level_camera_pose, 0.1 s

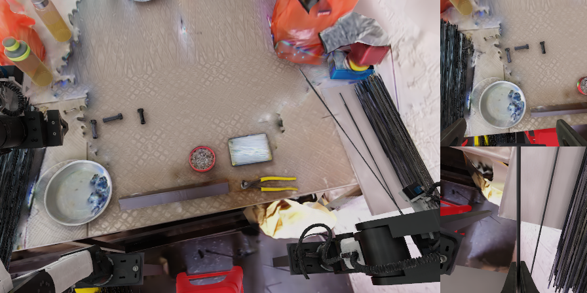R 483 763 106, -8 95 31, 90 -6 43, 4. L -372 542 269, -3 87 49, 100 0 6, 94. Camera 851, 0 92 39, 100 0 0
R621691277492595531590494543004 L407635317497587549600500506094

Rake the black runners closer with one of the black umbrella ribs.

R626698264494595532594495532000
